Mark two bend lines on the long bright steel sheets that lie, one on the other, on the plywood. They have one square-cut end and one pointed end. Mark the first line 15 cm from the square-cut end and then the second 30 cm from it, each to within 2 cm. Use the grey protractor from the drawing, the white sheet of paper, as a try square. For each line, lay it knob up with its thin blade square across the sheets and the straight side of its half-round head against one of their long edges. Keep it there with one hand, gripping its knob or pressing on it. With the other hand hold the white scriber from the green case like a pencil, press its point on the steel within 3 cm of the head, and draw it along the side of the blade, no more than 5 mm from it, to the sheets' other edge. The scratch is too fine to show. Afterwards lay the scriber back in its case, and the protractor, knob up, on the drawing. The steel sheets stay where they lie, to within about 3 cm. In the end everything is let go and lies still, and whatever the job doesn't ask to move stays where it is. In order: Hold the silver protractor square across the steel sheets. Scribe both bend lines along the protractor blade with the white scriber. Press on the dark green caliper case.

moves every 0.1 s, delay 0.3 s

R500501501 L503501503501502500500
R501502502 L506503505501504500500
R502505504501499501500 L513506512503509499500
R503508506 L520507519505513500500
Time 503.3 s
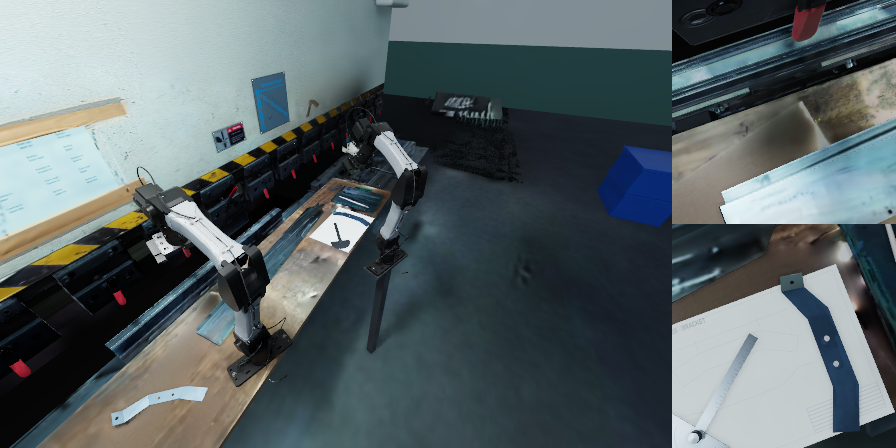C538 R519636515472589536577499564092 L386642396473591532574498567092

R504510508501499502500 L529507526507519500494
R504508508502498503500 L535507529509522500494
R503504504502497504500 L528503522508518500500
R503505504503496504492 L529504523508518500500
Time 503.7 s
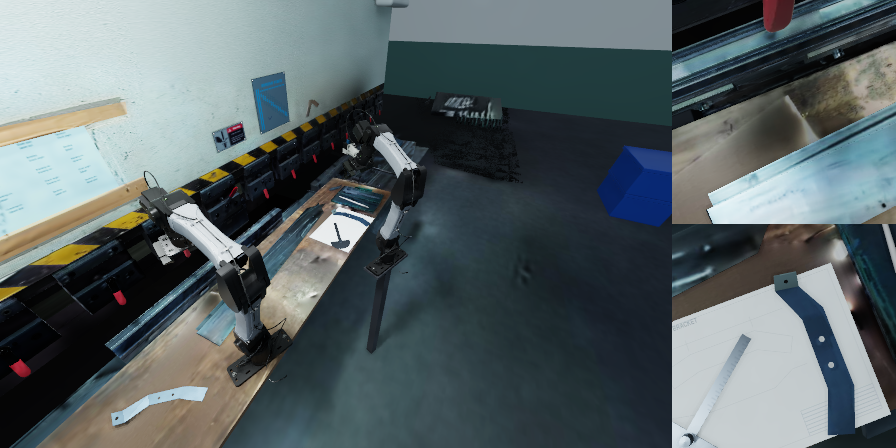C538 R520639518473589536577498564092 L391647400479591535580496560090

R503508507504496505492 L530505526509520500500
R503506505503497505500 L527504522508517499500
R503510507502496505495 L529504522508518499493
R504511510504495506495 L532505525509520499493
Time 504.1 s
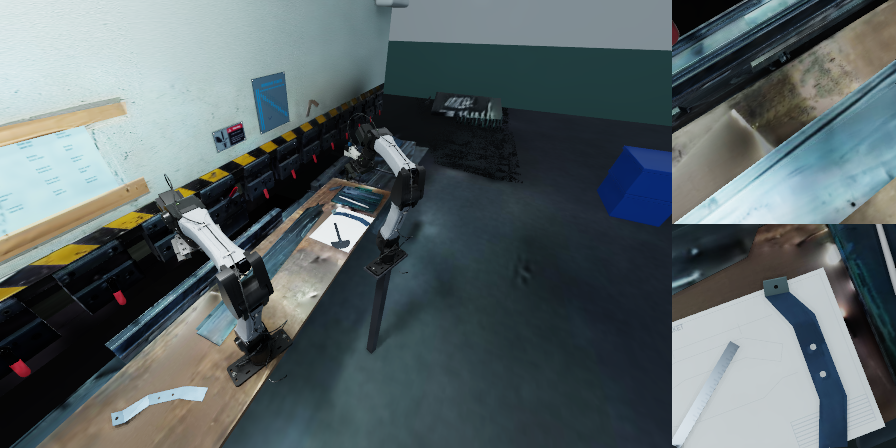C538 R522643522470588537576498565085 L399651408487589543589492544087

R503510507503496505500 L528503521508518499500
R503510507503495505495 L529504521508519498500
R502511510504495505495 L532505525509521499500
R502509508503495505500 L529504521508518499500
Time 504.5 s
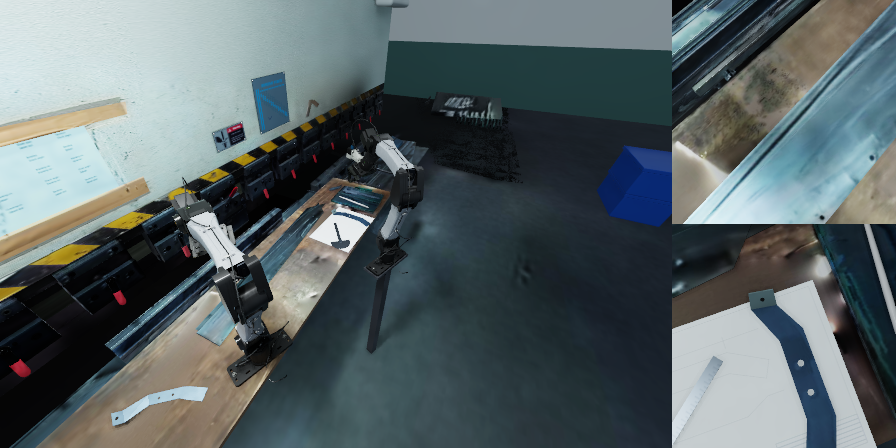C538 R524649526468587538575499566080 L407655414496587549595488528081

R502511507503495505495 L530504521508519498492
R503512512504495506495 L532505523509520498492
R502511508502495505500 L528504520507518498500
R502513509502495505495 L530507520506519497500
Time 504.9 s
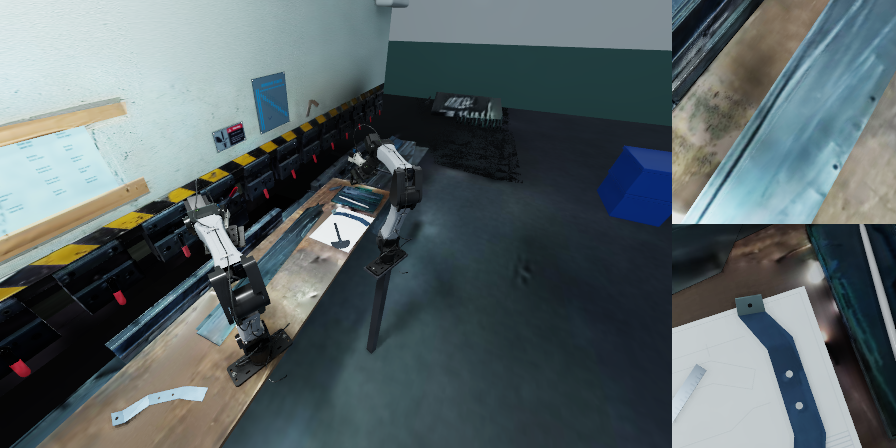C538 R526653530464584540574499568073 L414658421506584553599487511077

R502516513503494505495 L531509525507521497500
R502516510501495504500 L528509520506518497500
R502518510500495504500 L530510520506519497493
R502517513502495505500 L533509523508521497493
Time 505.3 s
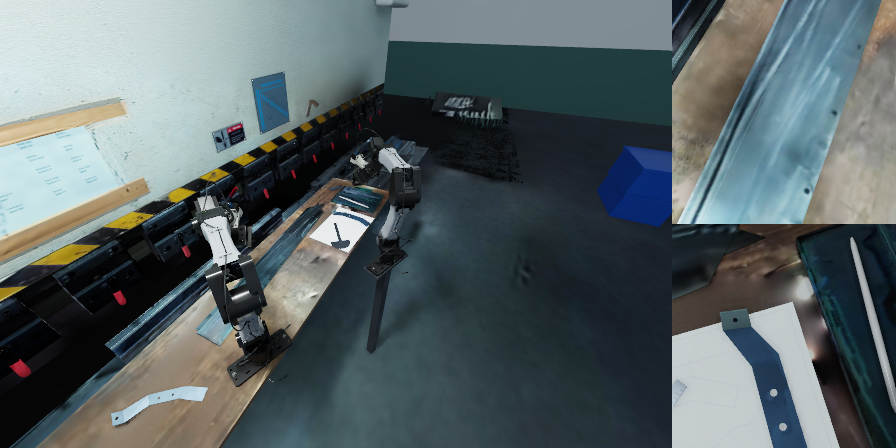C538 R528658535460581543572498569067 L422661428517581557599486491073

R502514511501496505500 L529507520506518497500
R502517510501496505491 L530510519505519496500
R502517513502495506491 L532509523507521497500
R501515509501496505500 L529507519507518497500
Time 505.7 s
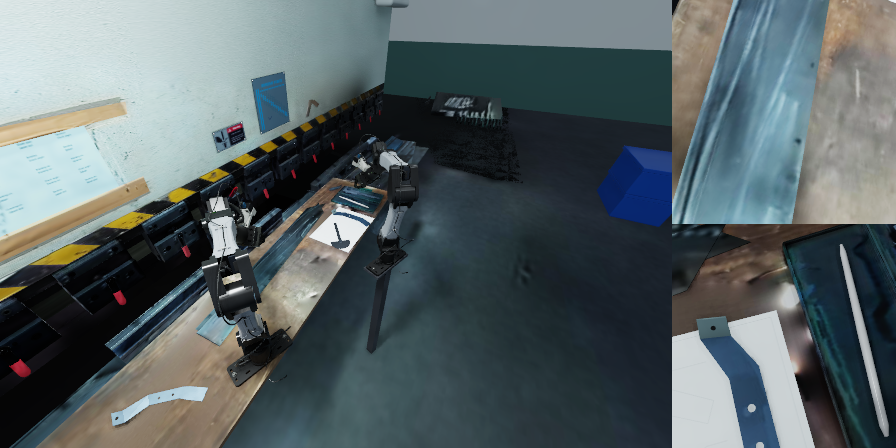C538 R530664539458580543570499571067 L430666435528578556595485474067

R502517510501495505495 L531509518506519496493
R502517513502495506495 L533508521507521496493
R502514510501496505500 L529507518506519497500
R502518509501495505495 L530506520507520497500
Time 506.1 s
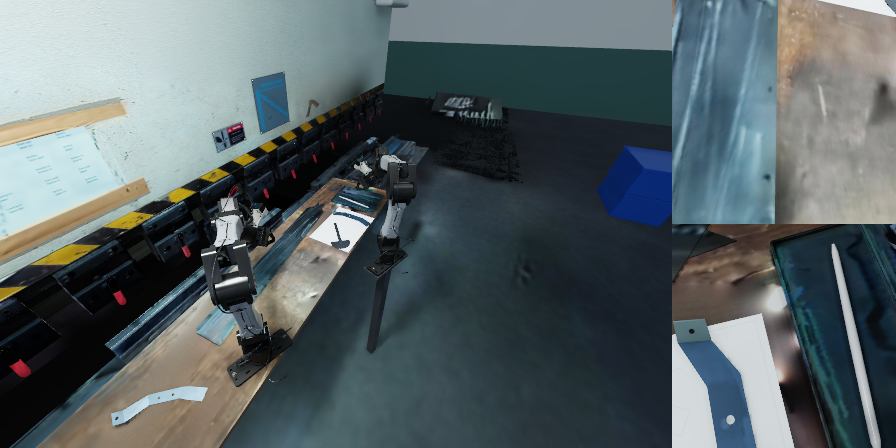C538 R532669543454578544568499573056 L437670442538575554590485458063

R502517512503495506495 L531501525510522497500
R502514510501496505500 L527497522510519497500
R502517509500495506500 L528495525511520497493
R502516513502495506500 L531493529513521497493
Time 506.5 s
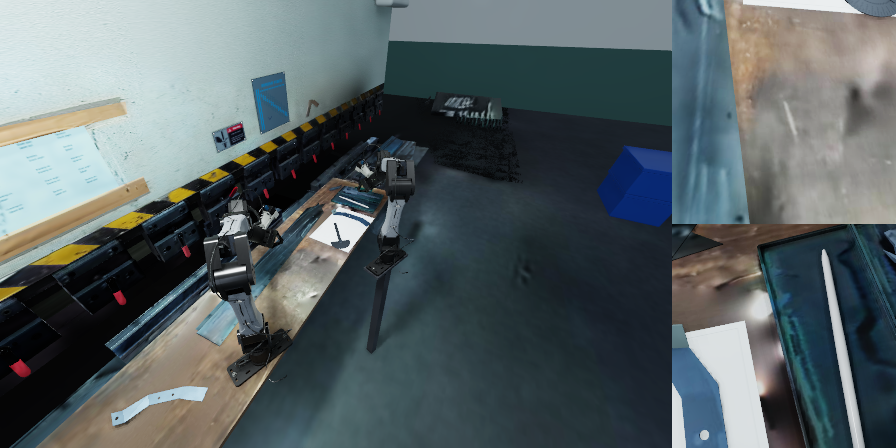C538 R534675549451574546567498575049 L446677447549573547580483442061

R502514510502496506500 L528492526512519497500
R502517509501496505491 L529496524511520496500
R502517511502495506491 L531495528512521496500
R502515510502496505500 L527493525512518496500
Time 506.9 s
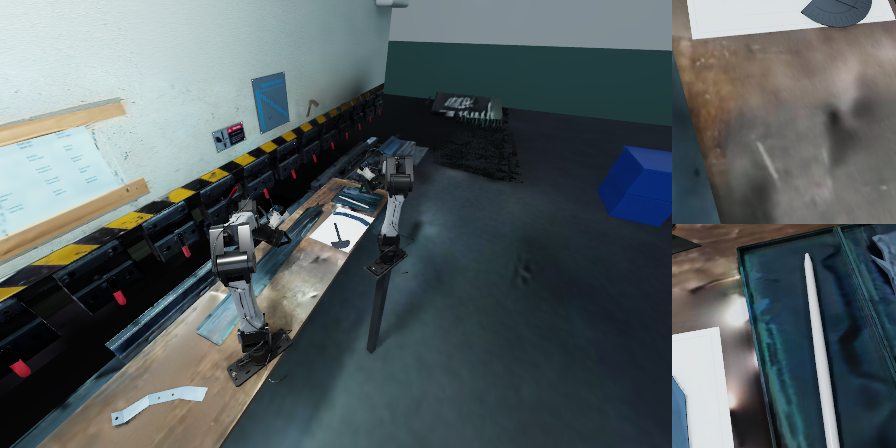C538 R536681553448573545565499576049 L453682454558571540568485428054

R500516509501496505495 L529496524511520496493
R498514511502496505495 L531496527512522495493
R498512509501497505500 L527495524511519495500
R497513509501497505500 L530499521510520495500
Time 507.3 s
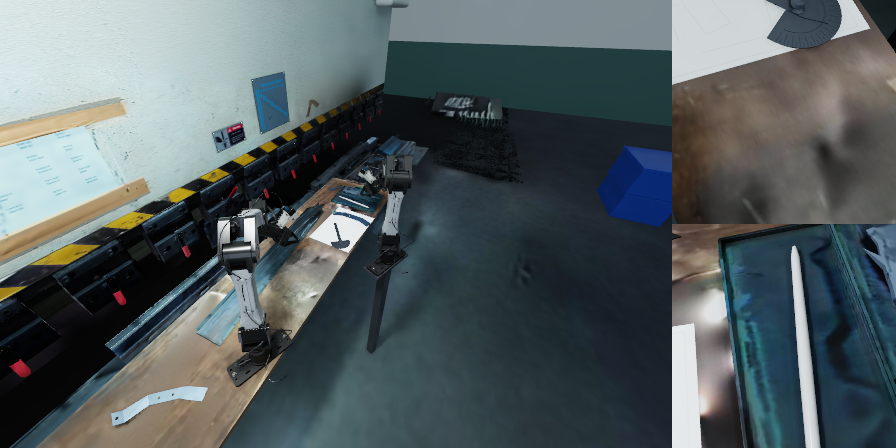C538 R538686557445570545563499578038 L460685460566568533555487418051

R496512512502497505500 L532499524511521495500
R496511509501497505500 L528496522511518495500
R495510508500498504500 L530501520510515495494
R493507511502498504500 L531503521509514495494
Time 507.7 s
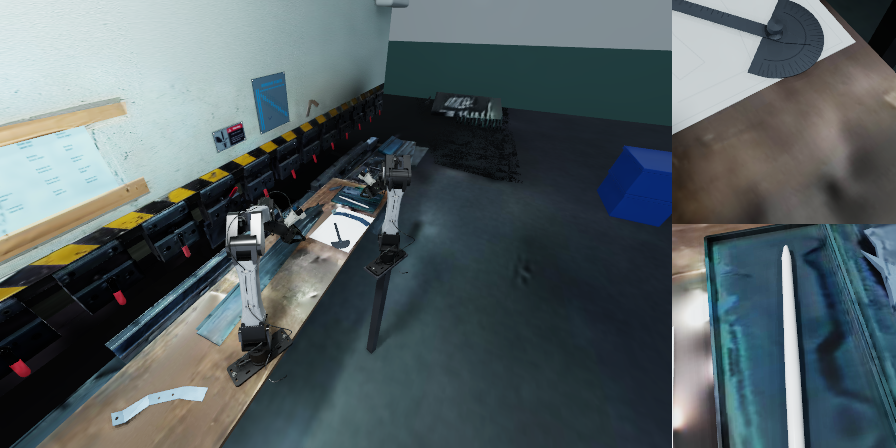C538 R537692561443568545561499579036 L468688468572565524539491408048

R493505510502498504500 L528502520508511495500
R491505508500498504500 L530507518506509495500
R490502507500499504500 L529508517504506496500
R489500508501499504500 L529507519505504496500
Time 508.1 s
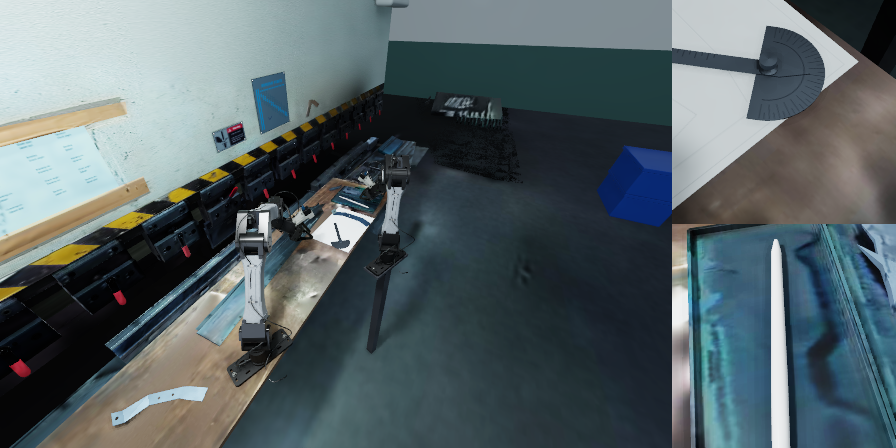C538 R537697563442568545561499579036 L476693474576563518526496404042

R489498507501499503500 L522502514503503496500
R490499505500499503500 L518501512501502496500
R492499505500499503500 L515500513502501496500
R493500505 L515501513502501497500
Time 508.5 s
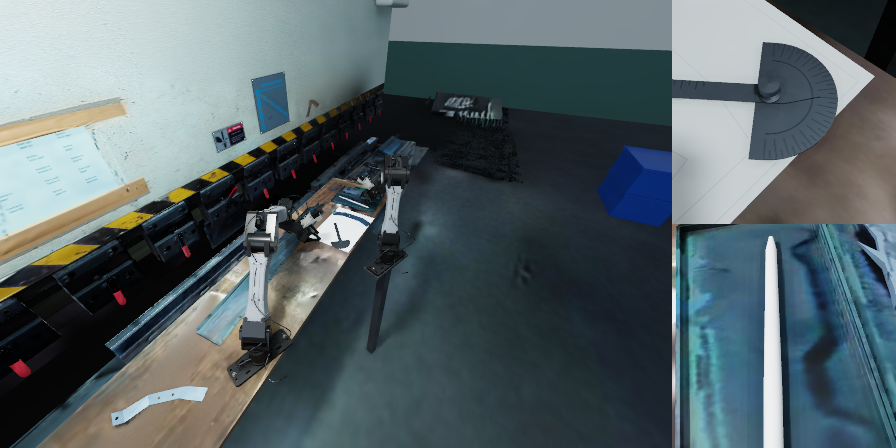C538 R536698564441567546561499580036 L484699477577562515521498402042

R493499505 L516501510501501497500
R493498505 L514499510502501497500
R493498505 L512498510502500497500
R493498505 L511498510502500497500
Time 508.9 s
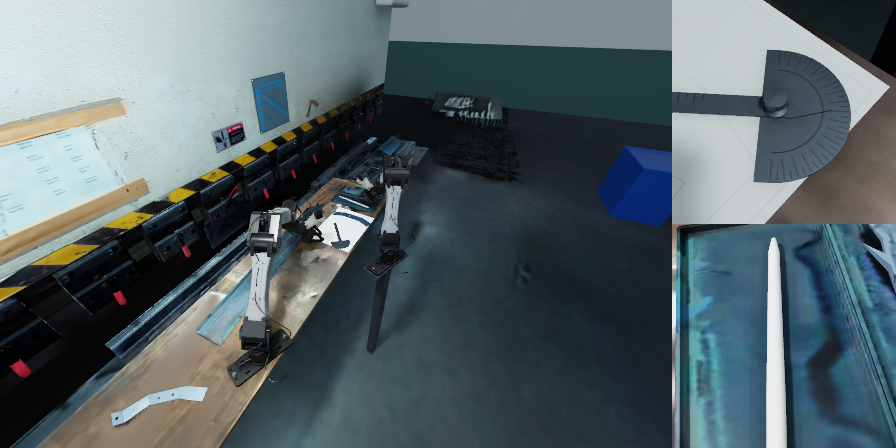C538 R535699565441567545560499580036 L487702479577562515521497402042

R493498505 L511499510
R493497506 L511500510
R494497505 L509498509
R495497505 L507495507
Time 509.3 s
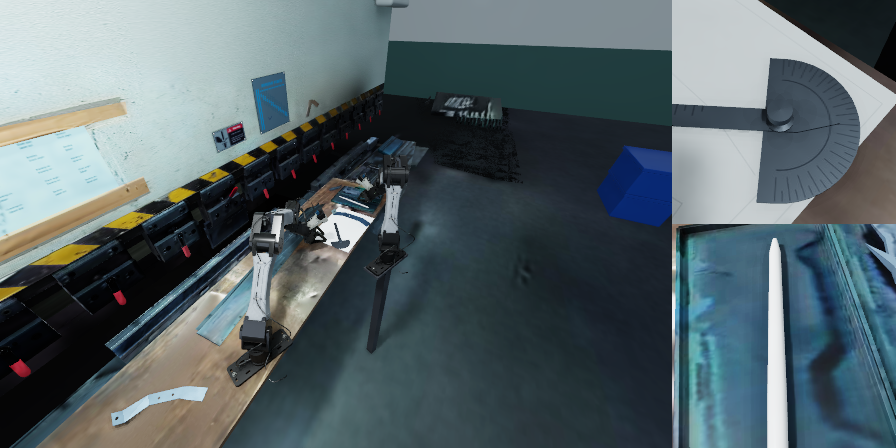C538 R534700565441567545560499580036 L489703481578561515521498402042

R495496506 L506493507503501498500
R495496505 L505493507503501498500
R495496505 L505493507503501498500
R495495505 L506493507503501498500
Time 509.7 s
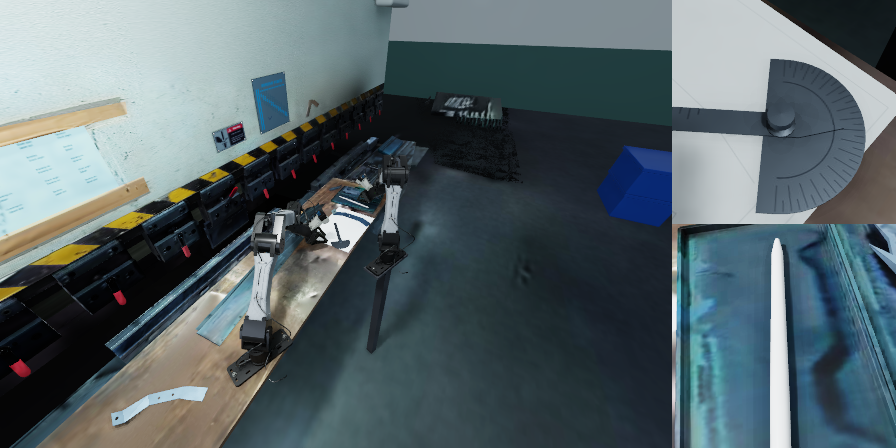C538 R534700565441567545560500580036 L490704481578561515521497402042

R495496505 L506493507503501498500
R495496505 L505493507503501498500
R495496505 L505493507503501498500
R495496505 L505493507503501498500
R495496505 L505493507503501498500
R496495505 L505493507503501498500
R497494505 L505494505
R498494504 L504497502
R498496503 L503499500
R498496502 L502499500
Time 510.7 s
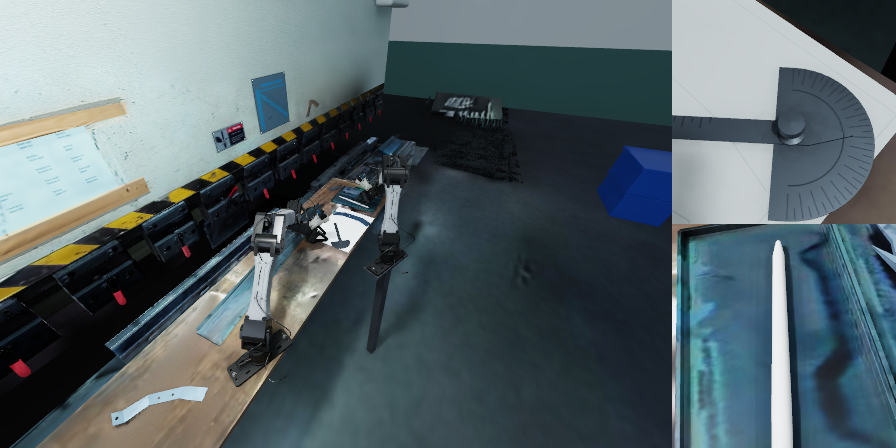C538 R533700566440567545560501580036 L491703483578560516521499402042

R498496502 L502499500
R498496502 L502499500
R498496502 L502499500
R498496502 L502499500
R498496502 L502499500
R499497502 L502498500
R499498501 L502498500
L501498500
hold
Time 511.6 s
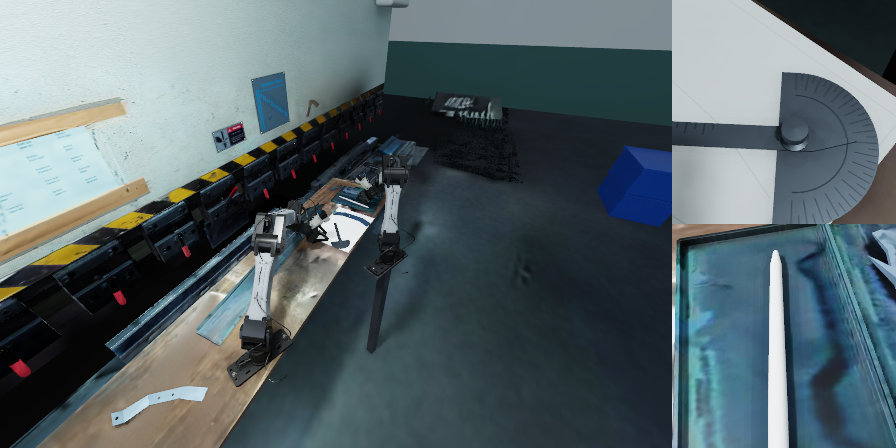C538 R533699566440566545560500580036 L491703483579560516521499402042

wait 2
R497503502 L506502500
R493506504 L510504501
R486512508499499500500 L520511502499501500500
R482516509 L525515502
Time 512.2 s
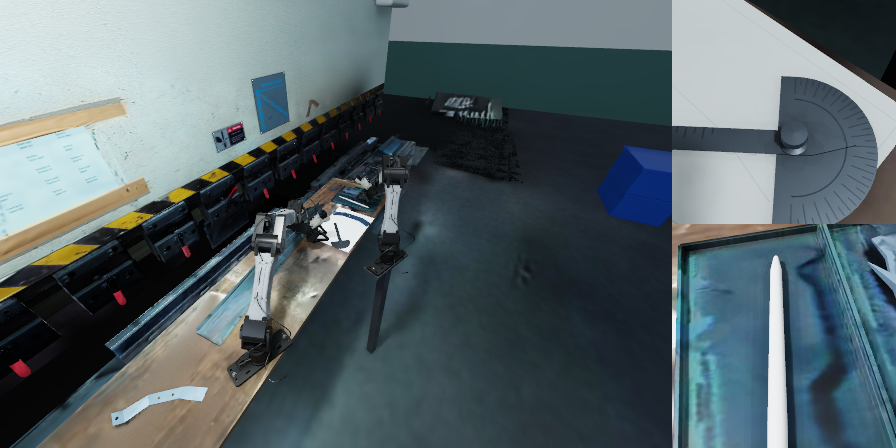C538 R533699567439565545560500580036 L492703483579559516521499402042

R487514508 L520514501
R490512507 L515512501498500502500
R494510508 L511509504
R494510509 L509509506
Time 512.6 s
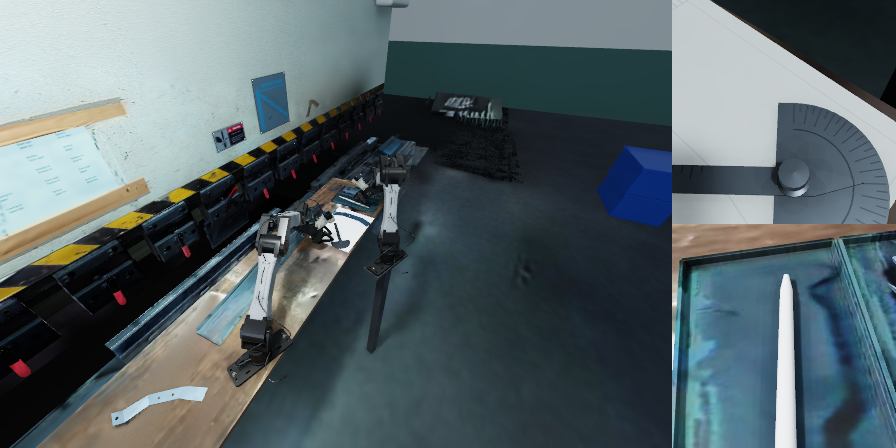C538 R526703569437565543557501582036 L500707483580558514518499402042

R498509505499502498500 L505509504
R499508505499502498500 L504509503499498502500
R500506506500502498500 L503508504
R498507507500502498500 L503508504500498502500
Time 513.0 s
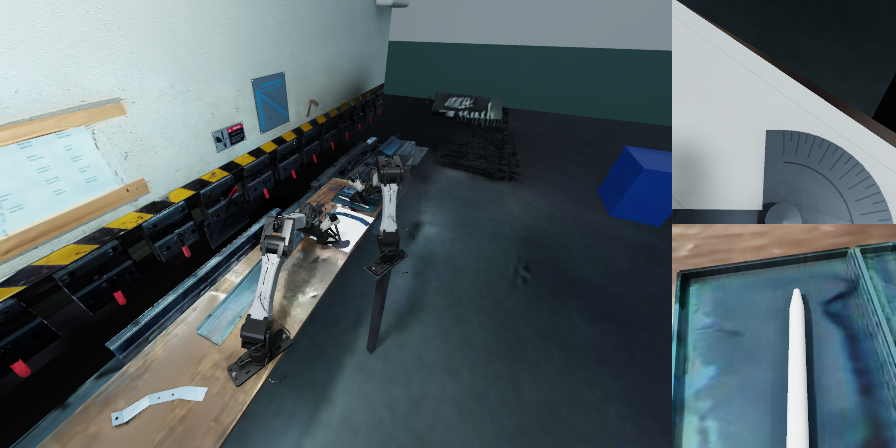C538 R523706571437564543557502582036 L504708484581558513517498401042

R498508506500502498500 L505508504500498503500
R499508505500502497500 L505508503500498503500
R499507505499502497500 L505508504500498503500
R501505504500502497500 L501507504500498503500
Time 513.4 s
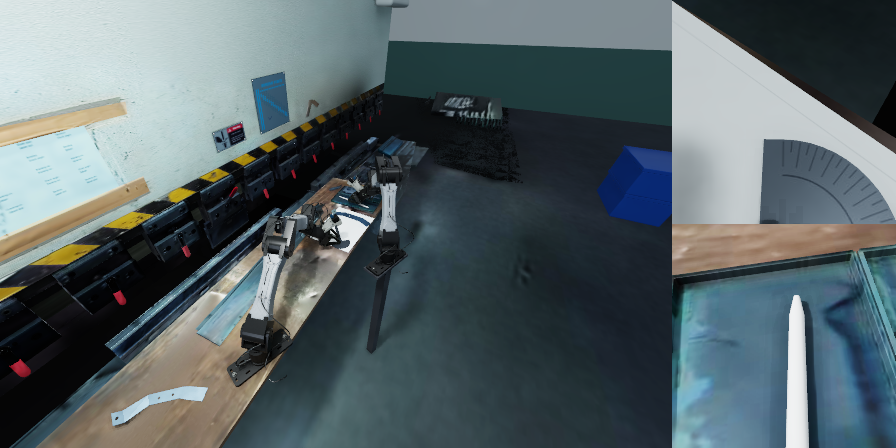C538 R521707572436564543557502582036 L506710484581557513517498401042

R502504503500502498500 L499505504500498503500
R504504502500502498500 L497504503500498503500
R504504501499502498500 L497503503500498503500
R504504501499502498500 L497503502500498503500
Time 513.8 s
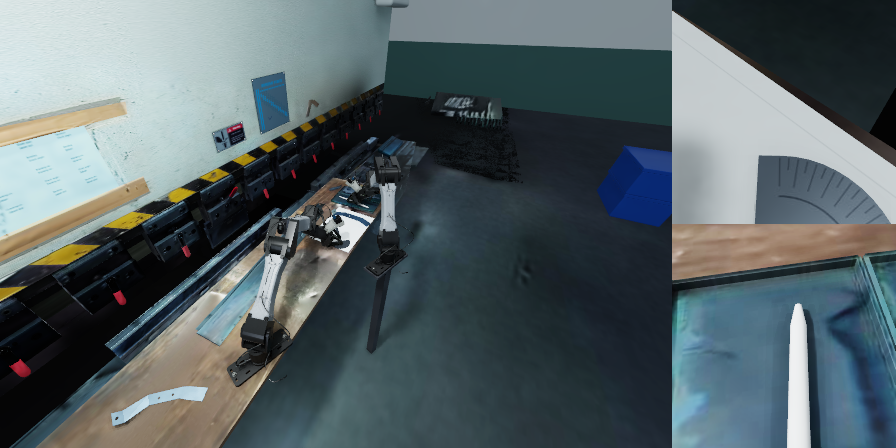C538 R520708573437564543557501582036 L508711485581558512517498401042

R504504501500502498500 L497504502500498503500
R504504501500502498500 L497504502500498503500
R504504501499502498500 L497504502500498503500
R504505500499502498500 L497504502500498503500
R504505500499502498500 L497504502
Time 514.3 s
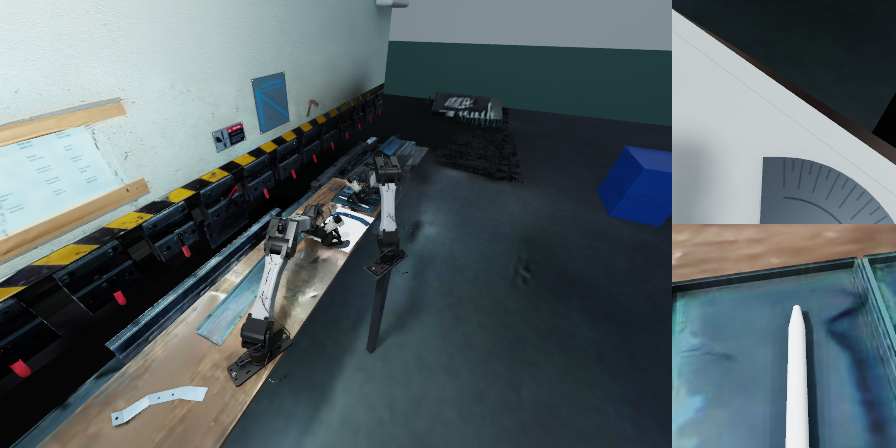C538 R520708574437564543557501582036 L508711485581558513517498401042

R504505500499502498500 L497504502
R504505500499502498500 L497503501
R504505500499502498500 L498502500
R504505500499502498500 L498502500
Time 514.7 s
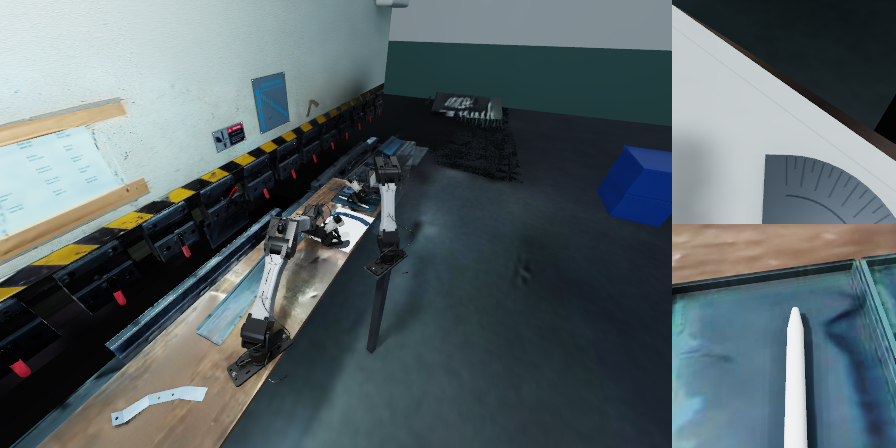C538 R520708574437564543557501582036 L508712485580559513518499402042

R504504500 L498502500
R503504500 L498502500
R502503499 L498502500
R502502499 L498502500
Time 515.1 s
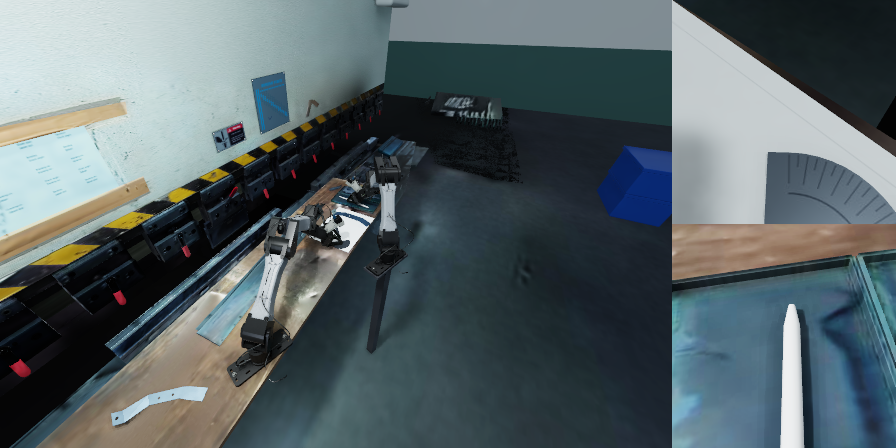C538 R521708574438565544558501581036 L508712485580559514518499402042

R502502499 L498502500
R502502499 L498502500
R501502499 L498502500
R502501499 L498502500
R502501499 L498502500
R501501499 L498502500
R501501499 L499502500
R502501499
R502501499
R501501499
R501501499
R501501499
R501501499500500499464 L499501500500500500460
R501501499500500500464 L499501500500500500460
R501501499500500500489 L499502498499500500482
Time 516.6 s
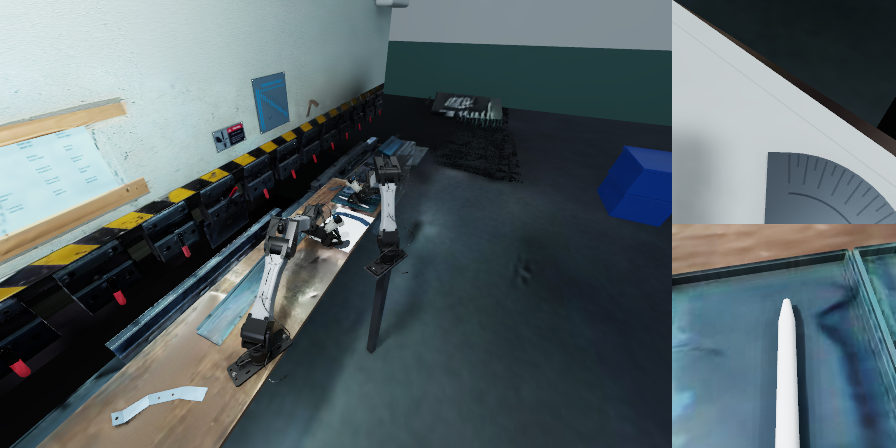C538 R521708574438565544558501581036 L508712485580559514518499402042

R501501499500500500493 L500501497499500500485
R501501499500500500493 L499501497499500500485
R501501499500500500493 L499501497498501500485
L499501497
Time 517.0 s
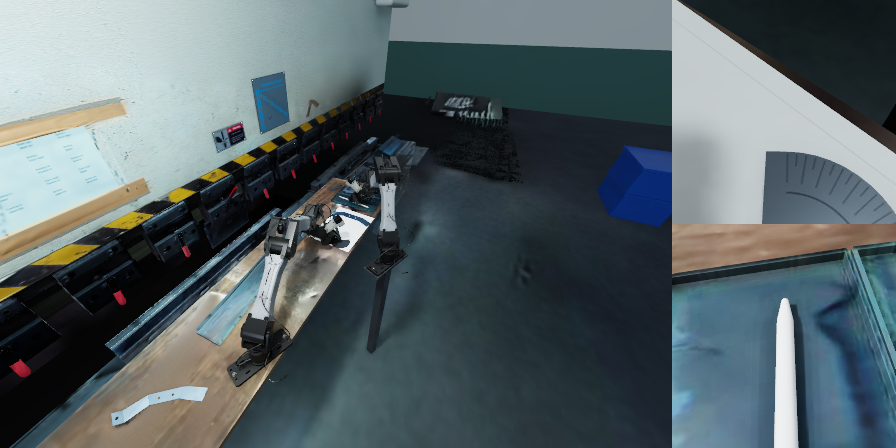C538 R521708574438565544559500581008 L508712486579559515518500402015

L500501498
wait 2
R501501498
R501501498
R501501498
R500501498
R500501498
R500501498
R501495499501500500493 L500497500501500499490
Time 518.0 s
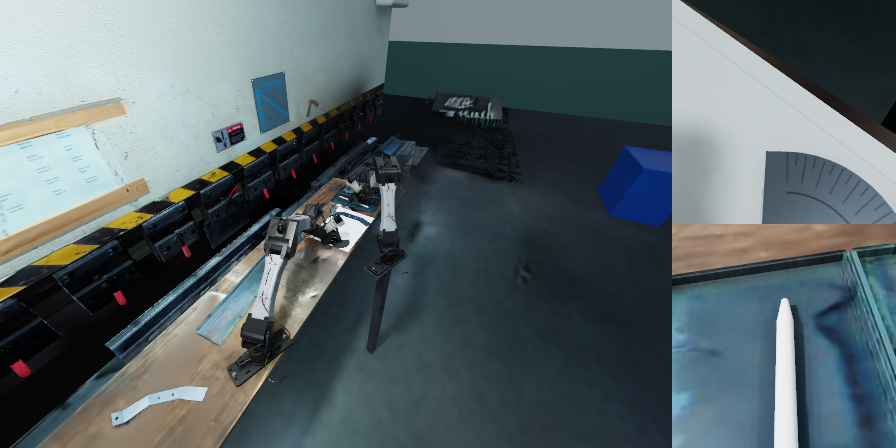C538 R521708574438565544559500581008 L508711486579560514518499402015

R501488500502500500493 L501494500
R499469500506500500493 L501483500503500498490
R498450500509500501493 L501472501505500498490
R495434491509500501493 L500458499507500497490
R491426482507500500493 L498443497509500497490
R486443470501501500493 L495436492510499497490
R483461464497502499493 L493432488510499495490
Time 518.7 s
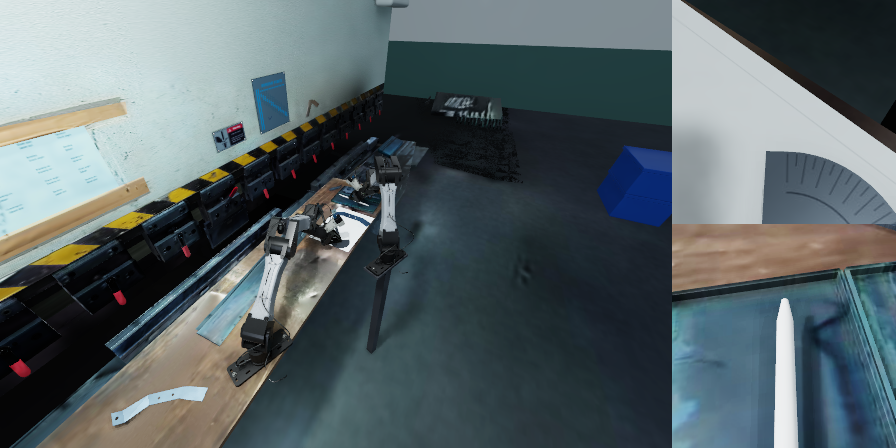C538 R521700574438563547559497581008 L508711486579560514519499402015

R485478463493503499493 L494435487510499495490
R487488462491504498493 L489445486508497495490
R487490461490504498493 L483456485506495495490
R485490458490504498493 L479462483504493496490
